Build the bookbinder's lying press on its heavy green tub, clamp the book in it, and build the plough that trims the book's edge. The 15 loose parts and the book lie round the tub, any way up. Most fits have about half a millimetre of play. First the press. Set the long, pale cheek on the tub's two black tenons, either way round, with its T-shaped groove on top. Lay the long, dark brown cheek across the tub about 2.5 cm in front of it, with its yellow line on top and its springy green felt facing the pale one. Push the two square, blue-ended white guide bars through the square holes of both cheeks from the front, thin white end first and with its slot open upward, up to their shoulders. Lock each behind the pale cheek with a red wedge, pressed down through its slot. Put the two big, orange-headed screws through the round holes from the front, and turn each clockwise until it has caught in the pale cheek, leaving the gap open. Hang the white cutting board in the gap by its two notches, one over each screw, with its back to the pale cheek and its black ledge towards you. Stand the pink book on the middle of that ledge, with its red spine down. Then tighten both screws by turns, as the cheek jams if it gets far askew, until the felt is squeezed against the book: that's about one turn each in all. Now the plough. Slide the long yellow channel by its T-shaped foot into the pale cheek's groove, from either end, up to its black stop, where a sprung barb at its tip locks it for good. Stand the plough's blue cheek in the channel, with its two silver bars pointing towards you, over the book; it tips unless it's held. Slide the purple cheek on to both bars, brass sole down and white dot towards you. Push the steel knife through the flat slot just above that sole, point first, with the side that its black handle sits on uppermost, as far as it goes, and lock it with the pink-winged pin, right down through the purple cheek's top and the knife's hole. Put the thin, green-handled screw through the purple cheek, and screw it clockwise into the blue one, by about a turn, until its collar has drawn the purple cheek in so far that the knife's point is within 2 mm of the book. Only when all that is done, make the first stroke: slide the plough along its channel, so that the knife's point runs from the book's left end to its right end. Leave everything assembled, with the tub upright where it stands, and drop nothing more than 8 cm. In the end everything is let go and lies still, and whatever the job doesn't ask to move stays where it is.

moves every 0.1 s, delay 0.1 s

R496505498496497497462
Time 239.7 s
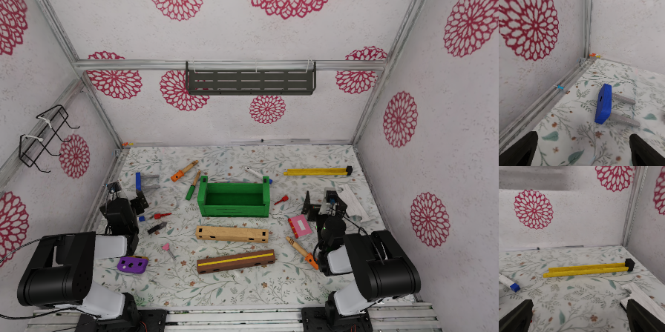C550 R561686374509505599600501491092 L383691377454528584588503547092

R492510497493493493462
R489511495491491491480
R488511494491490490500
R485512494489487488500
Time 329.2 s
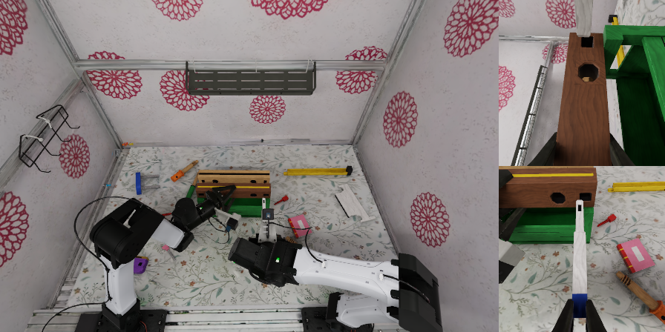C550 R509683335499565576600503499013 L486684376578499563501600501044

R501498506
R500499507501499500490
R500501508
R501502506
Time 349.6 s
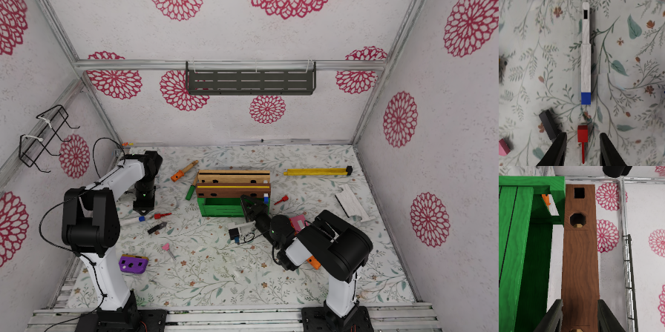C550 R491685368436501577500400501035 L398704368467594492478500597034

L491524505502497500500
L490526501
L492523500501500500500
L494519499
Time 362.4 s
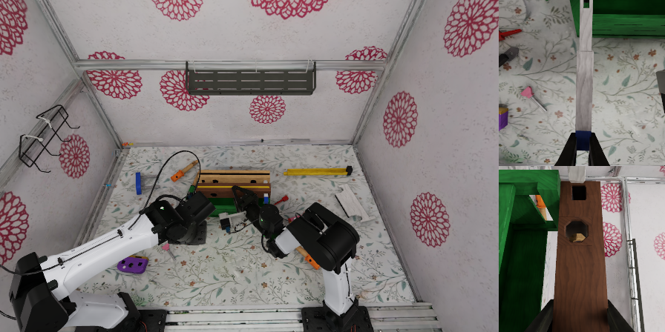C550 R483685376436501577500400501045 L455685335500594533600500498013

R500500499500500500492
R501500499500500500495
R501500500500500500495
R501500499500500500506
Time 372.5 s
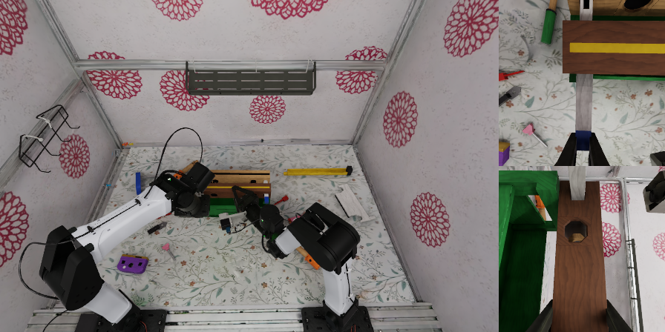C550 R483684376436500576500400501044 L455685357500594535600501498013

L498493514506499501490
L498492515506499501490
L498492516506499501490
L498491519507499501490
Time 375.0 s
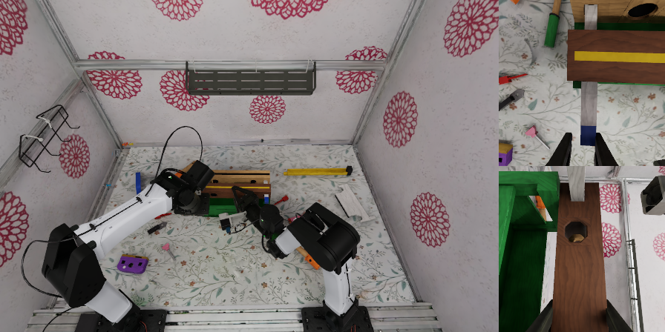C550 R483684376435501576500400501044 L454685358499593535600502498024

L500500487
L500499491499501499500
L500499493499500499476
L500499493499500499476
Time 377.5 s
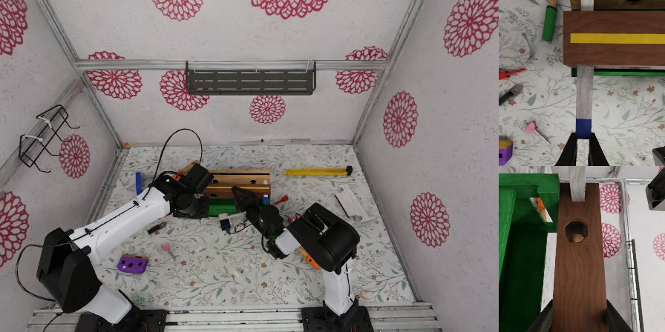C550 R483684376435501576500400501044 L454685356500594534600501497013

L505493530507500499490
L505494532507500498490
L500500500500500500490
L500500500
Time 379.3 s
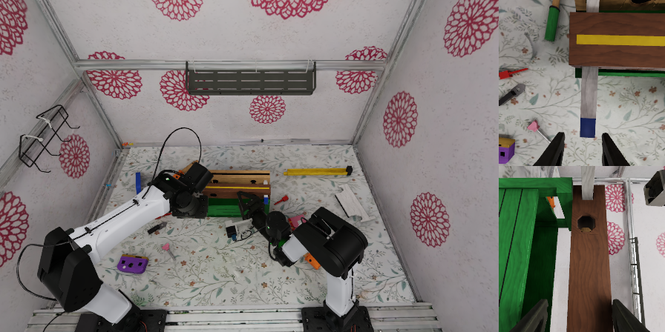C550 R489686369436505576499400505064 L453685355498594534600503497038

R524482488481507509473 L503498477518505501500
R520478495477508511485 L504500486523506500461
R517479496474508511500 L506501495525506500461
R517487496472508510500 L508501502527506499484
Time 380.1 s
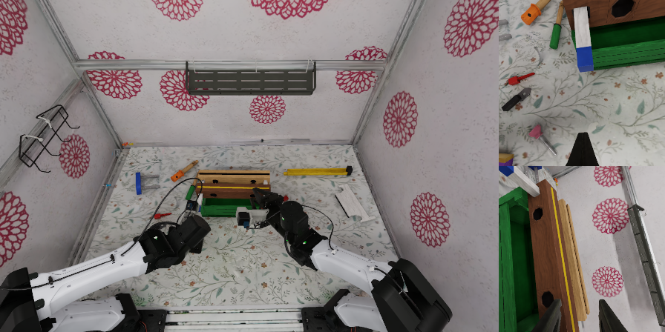C550 R501669363442520579521410538038 L451690341501574568598512486000

R517508496470509509500 L516489515529503493500
R516505498471510510500 L516489516529501492500
R517503498473511510500 L516489516529500492500
R516506499473512510500 L514484517529498491500
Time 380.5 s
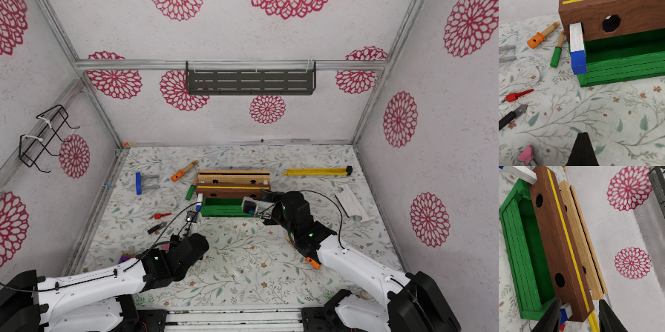C550 R506671363448538577532425558038 L453693343504555584598514486000

R515510499473512509500 L512481518529497490500
R515509500473513510500 L508477520527495489500
R515508500474514510500 L504475520526495488500
R515507500474515511500 L505471522523495486500
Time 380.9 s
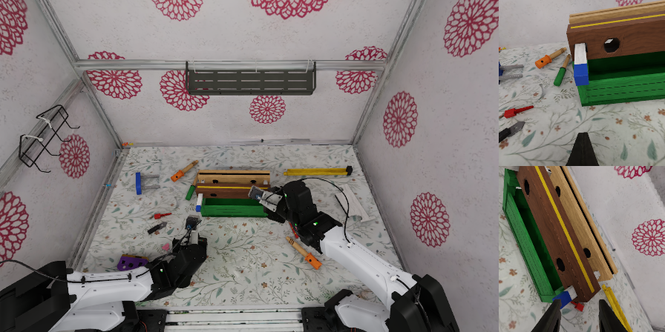C550 R512673365455552572545443569038 L453693347503533594599512492000

R514506499475515511500 L505469524520495485500
R514505499476515511500 L506471519515497487500
R514505499477516510500 L507478511511500491500
R514505499477516510500 L507484506507501494500
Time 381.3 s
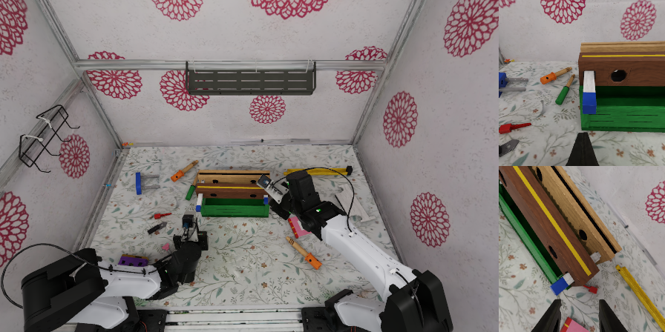C550 R517674366461564566561464571038 L453688352500517598600503500000

R514505499477517510500 L506492504504502498500
R513505499478517510500 L505497503
R513505499478518510500 L505499502
R513504498479518510500 L504500502
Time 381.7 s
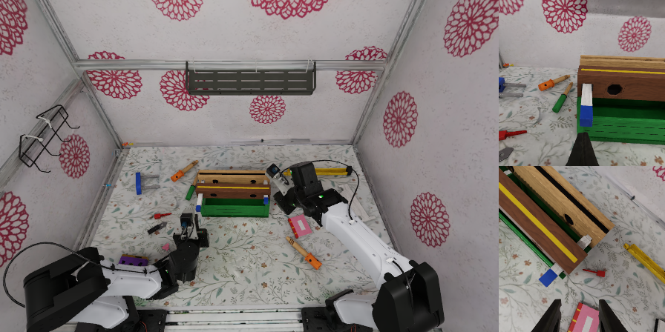C550 R523676367466574558575483564038 L453685353500513599600500500000

R513503499479519510500 L504500501
R513503498479519510500 L503500501
R512503498479519510500 L503501500
R512504497480519510500 L502501500
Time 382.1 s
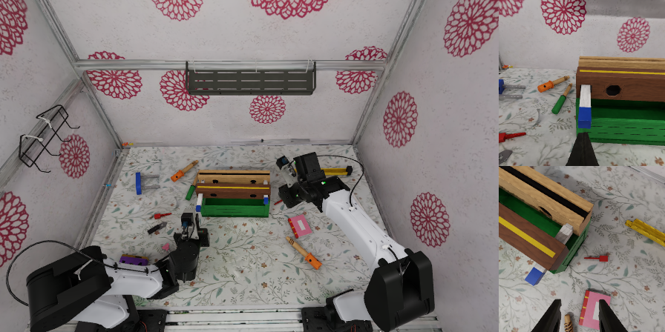C550 R528677369470581550586501550038 L454685353501512599600500499000

R512503496480520509500
R511503496480520509500
R511502496480520509500
R511503496480521508500
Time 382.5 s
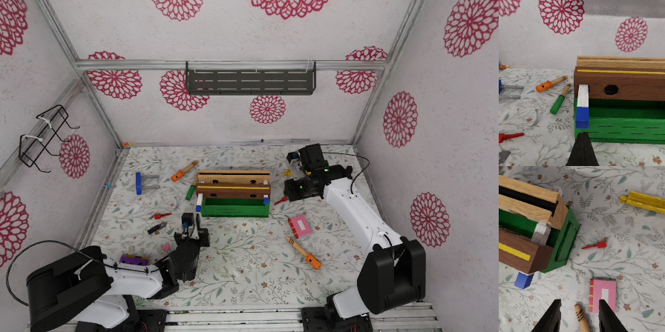C550 R532677370473587541594515531038 L454685353502512599600500498000

R511503495480521508500
R510502495480521508500
R510502495480521508500
R510502496480521507500
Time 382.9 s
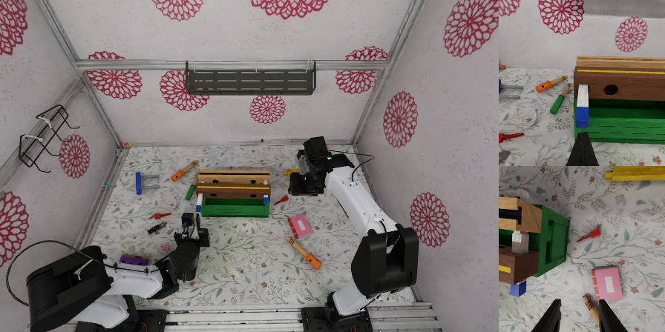C550 R536678371474592531597524507038 L454685353502512599600500498000

R509503496480521507500
R508504496480522506500
R508504495480522506500
R507504496479522506500
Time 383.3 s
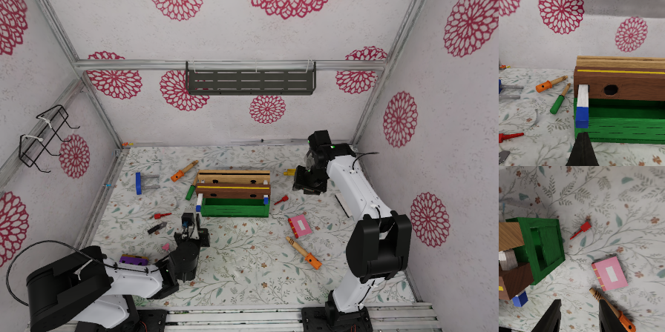C550 R540679373475594521594529483038 L454685353502512599600500498000

R507505497479523506500
R506507499479523505500
R505509499479523504500
R503511502479522503500
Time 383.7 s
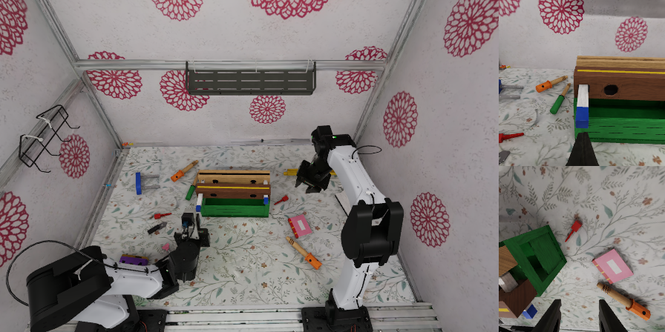C550 R543681376474596512586529458038 L454685353502512599600500498000

R502513504479523503500
R500518507479523502500
R499522508478523502500
R497528511479523501500
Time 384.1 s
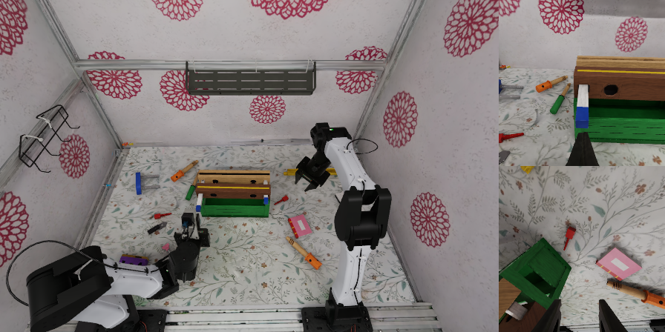C550 R543685381473596502574522437038 L454685353502512599600500498000

R495532513479523501500
R496522505483517500500
R493520503486513500500
R491517500488510500500
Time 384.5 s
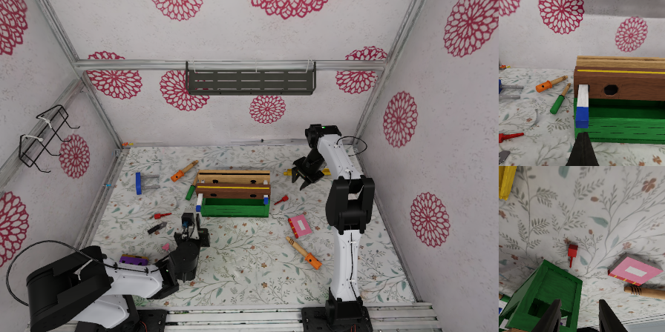C550 R542695388472596493561512422038 L454685353502512599600500498000

R490518502490508500500
R491520501490507500500
R491517497491505500500
R491513497492503500500
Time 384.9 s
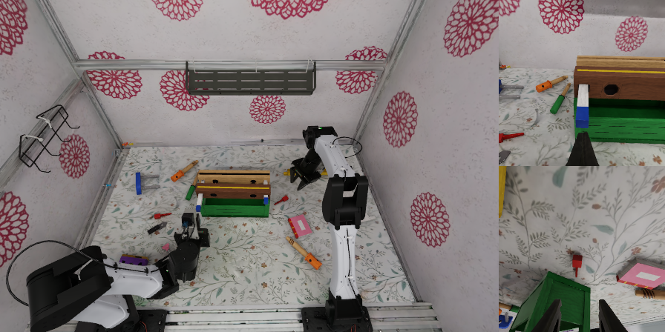C550 R542700391471595490554508416038 L454685353502512599600500498000

R492510497493502500500
R493510497494501500500
R494511494493501499500
R494512493493501499500
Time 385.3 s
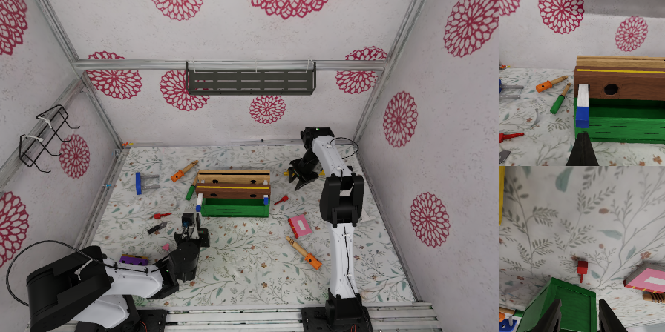C550 R541703393471595490552507415038 L454685353502512599600500498000

R494512495494500500500
R494511495494500500500
R495508495495500500500
R495505495495500500500
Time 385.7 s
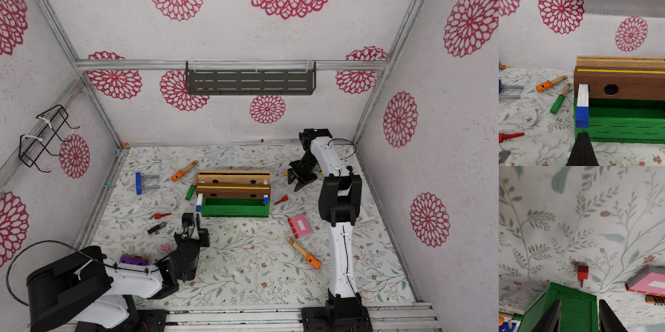C550 R540706394471595488551505414038 L454685353502512599600500498000

R495503494495500500500
R496503493495500500500
R496504490494500499500
R496504490494500499500
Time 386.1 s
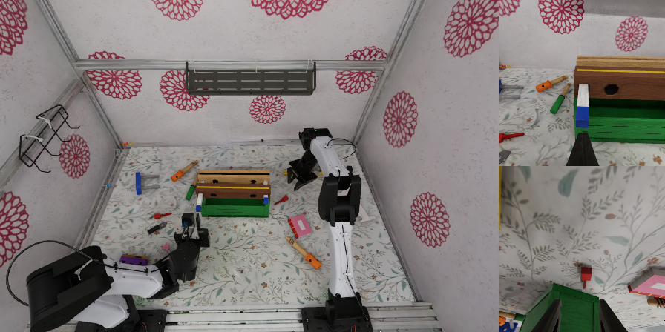C550 R540705395471595489551506414038 L454685353502513599600500498000

R496504491495500499500
R498503493496500500500
R500501496
R501500498
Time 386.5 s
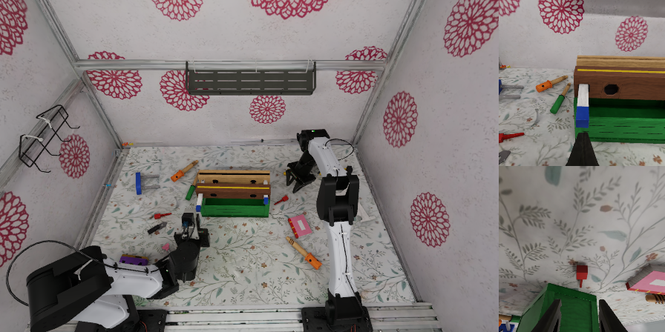C550 R539706393471595485552502414038 L454685353502513599600500498000

hold
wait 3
L502498502
L503496504500500498500
L505494505
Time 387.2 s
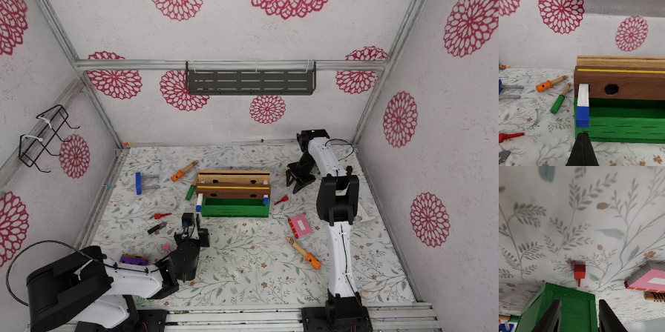C550 R539707392471594484552501414038 L454685353502513599600501498000

L507491506502501497500
L508489508502501496500
L508489509502501496500
L509488509503502496500
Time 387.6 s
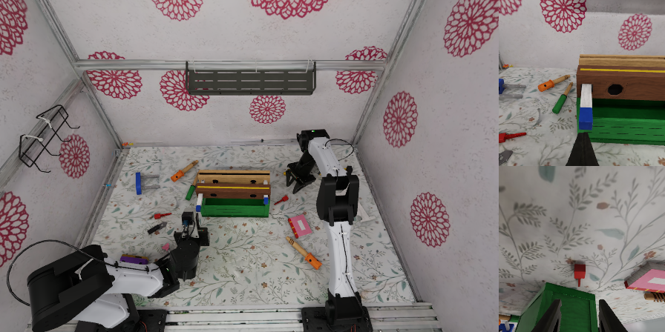C550 R539707392471594484552501414038 L453685355500513599600501500000

L510490508502503496500
L510491509502503497500
L510489510503503497500
L510489511503503497500
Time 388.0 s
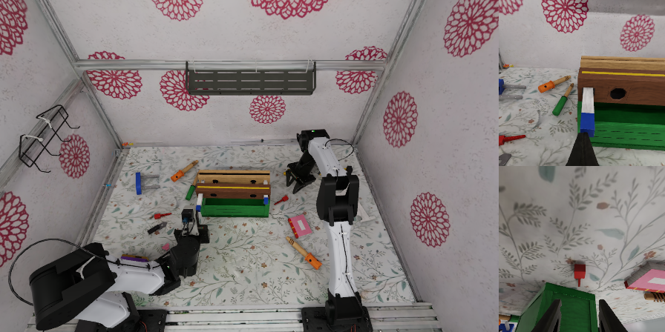C550 R539707392471594484552501414038 L453685356499513599600501501000

L510489511503503497500
L511488511503503496500
L511487512503504496500
L511488512503504497500
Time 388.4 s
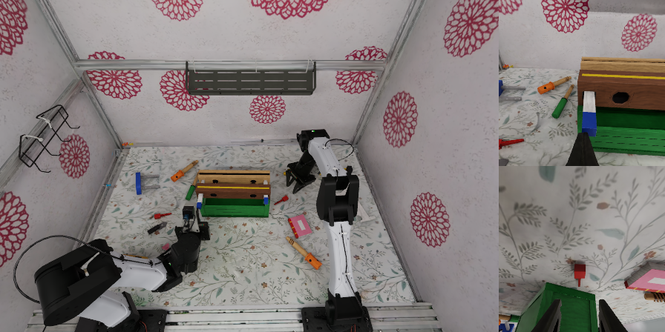C550 R539706392471594484552501414038 L453686359499514599600501501000

L510488511503504497500
L511488511503504497500
L511488511503504497500
L511488512503503497500
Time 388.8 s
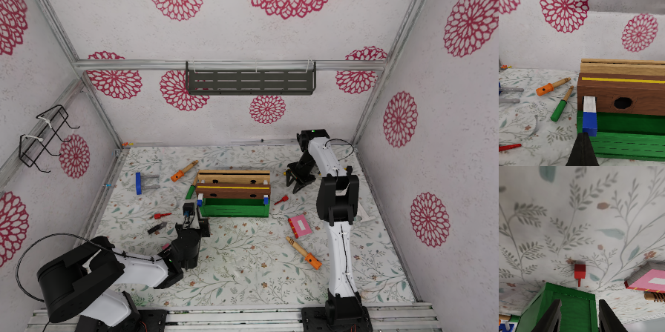C550 R539707392471594484552501414038 L453686362499514599600501501000

L511488512503503497500
L511488512503503497500
L510488512503504497500
L508491509503503498500
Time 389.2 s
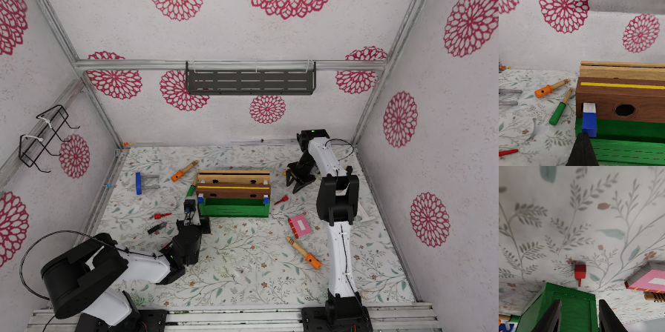C550 R539707392471594484552501414038 L453685364499514599600500501000

L507493507502503498500
L505496506502503499500
L500500500500500500500
hold
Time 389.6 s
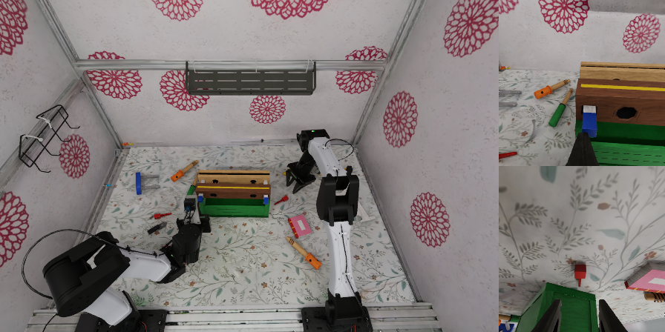C550 R539707392471594484552501414038 L453686365499514599600501501000

hold
hold
R500507499502502494500
R500513497504504489500
R497519495505504489500
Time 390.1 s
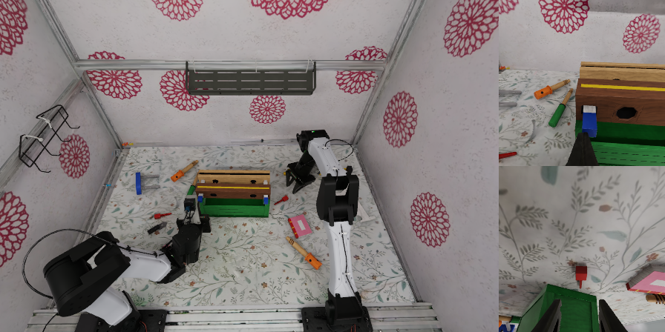C550 R539709392472595484551500414038 L453686365499514599600500501000

R493510499508503491500
R494496507511502494500
R498494509510501496500
R500495505507501497500
